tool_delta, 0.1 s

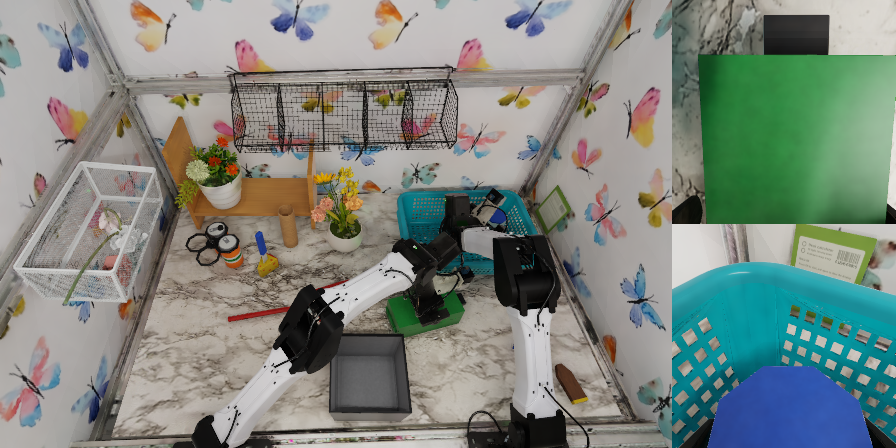R 445 823 709, 81 33 48, 52 -1 -86, 72. L 213 824 445, 31 95 9, 26 1 -97, 91. Camera 886, -1 76 65, 100 1 0

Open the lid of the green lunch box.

R500500500500500500499 L502501501500501500501
